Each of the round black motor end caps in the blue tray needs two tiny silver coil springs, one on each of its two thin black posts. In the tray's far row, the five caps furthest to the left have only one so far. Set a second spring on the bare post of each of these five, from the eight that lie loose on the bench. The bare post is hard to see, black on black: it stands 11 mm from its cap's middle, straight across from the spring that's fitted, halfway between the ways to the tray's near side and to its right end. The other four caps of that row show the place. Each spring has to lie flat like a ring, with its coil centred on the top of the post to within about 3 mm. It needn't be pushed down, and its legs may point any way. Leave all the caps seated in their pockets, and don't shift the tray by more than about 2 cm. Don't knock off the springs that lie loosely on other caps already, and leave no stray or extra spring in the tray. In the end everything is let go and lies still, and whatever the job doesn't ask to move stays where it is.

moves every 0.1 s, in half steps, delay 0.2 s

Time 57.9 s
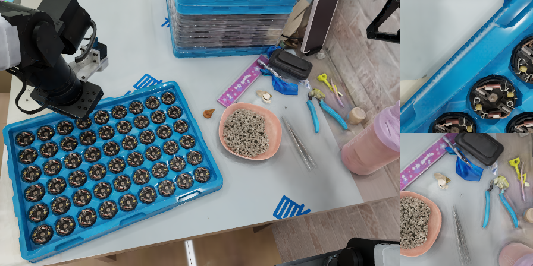C561 R574559325490587548598501520095 L454628325505599514594500465001

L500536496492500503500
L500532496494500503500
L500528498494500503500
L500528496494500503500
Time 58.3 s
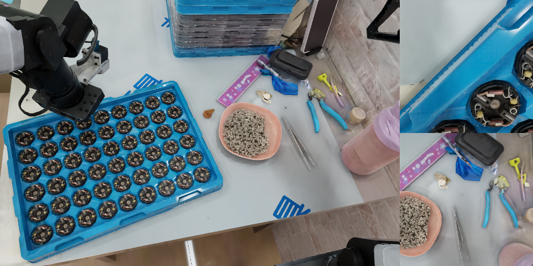C561 R574559325490587548598501520095 L454630325505599513594500465001

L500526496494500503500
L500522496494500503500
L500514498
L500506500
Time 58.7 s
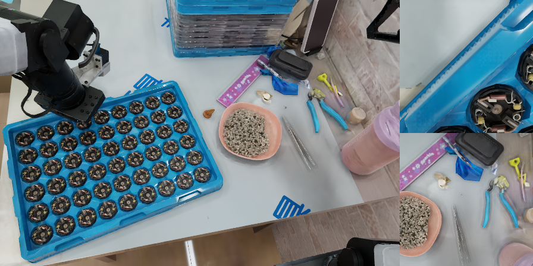C561 R574559325490587548598501520095 L454633325505599512594500465001

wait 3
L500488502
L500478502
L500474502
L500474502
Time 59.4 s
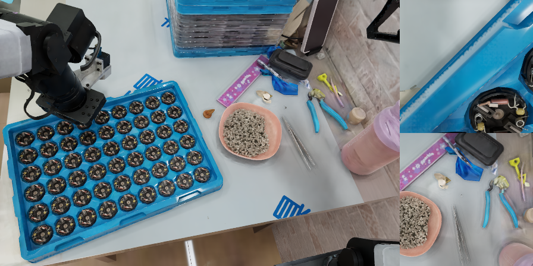C561 R574559325490587548598501520095 L454634325504599511593500464001

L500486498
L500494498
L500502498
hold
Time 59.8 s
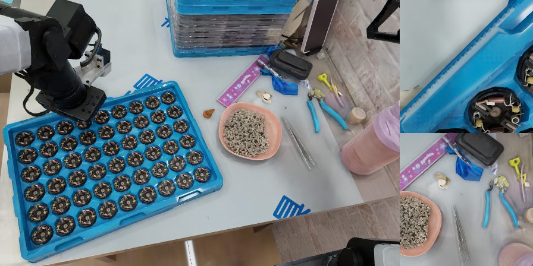C561 R574559325490587548598501520095 L455632325504599511593500464001

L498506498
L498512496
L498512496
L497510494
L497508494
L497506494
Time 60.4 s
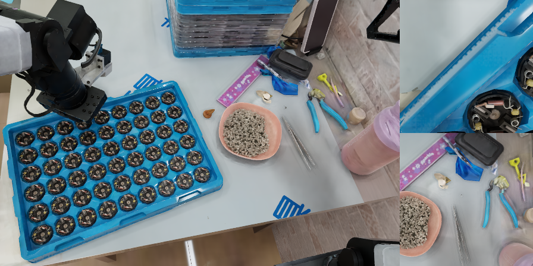C561 R574559325490587548598501520095 L455633326504599511593500464001

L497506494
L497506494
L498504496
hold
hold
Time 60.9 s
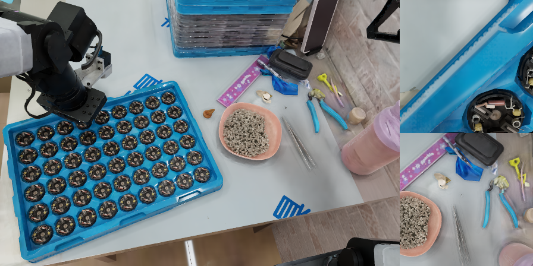C561 R574559325490587548598501520095 L455634325504599511593500464001

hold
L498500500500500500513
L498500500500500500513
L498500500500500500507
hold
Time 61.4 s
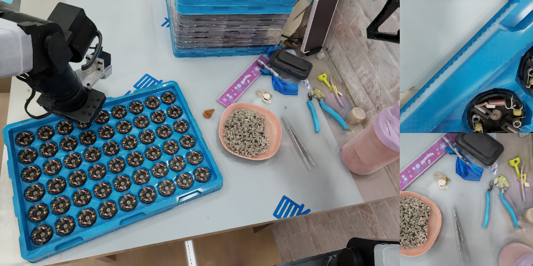C561 R574559325490587548598501520095 L455634325504599510593500464009

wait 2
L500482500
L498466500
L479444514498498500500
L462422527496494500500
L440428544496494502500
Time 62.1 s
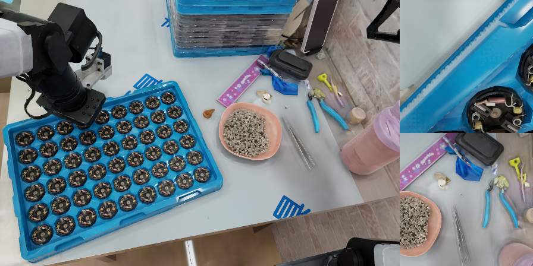C561 R574559325490587548598501520095 L455633325504599509593500464013

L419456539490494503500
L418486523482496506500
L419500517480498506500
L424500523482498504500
